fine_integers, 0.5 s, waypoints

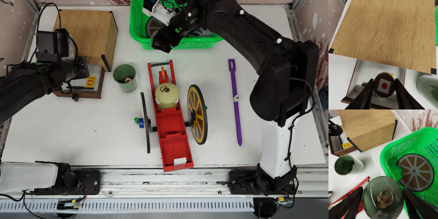R 454 10 155, 26 53 -80, 89 -46 -1, 80. L 375 297 96, 58 9 -81, 14 -99 -1, 41. Camera -1 0 700, 34 0 -94, 0 -100 0
45413,1029,15459,-23101,-13981,-7510,7960,37462,29745,9645,-29316,-1939,-9535,4139

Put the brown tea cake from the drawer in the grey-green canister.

45402,1023,15464,-23094,-13981,-7489,6820,35932,16676,14035,-30770,2437,-7097,3050
